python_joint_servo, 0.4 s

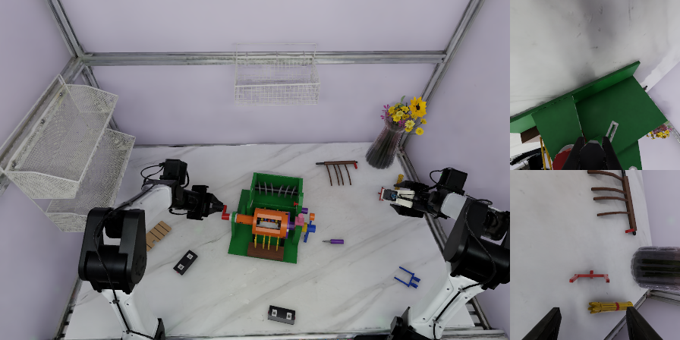R joints -29 108 64 -13 -36 -102, 432 -426 72, 67 30 -68, 74 -20 64, 58. L joints -5 106 68 -29 40 -84, 393 161 87, 24 -67 -70, 88 -16 46, 17. Camera -116 60 878, 64 -2 -77, -2 -100 0
right.servo_j([-0.501, 1.887, 1.125, -0.221, -0.635, -1.784])
right.gripper.move(0.058)
left.servo_j([-0.079, 1.849, 1.193, -0.507, 0.699, -1.460])
left.gripper.move(0.017)

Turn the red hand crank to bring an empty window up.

right.servo_j([-0.502, 1.896, 1.117, -0.202, -0.650, -1.785])
right.gripper.move(0.059)
left.servo_j([-0.081, 1.866, 1.141, -0.447, 0.687, -1.469])
left.gripper.move(0.000)
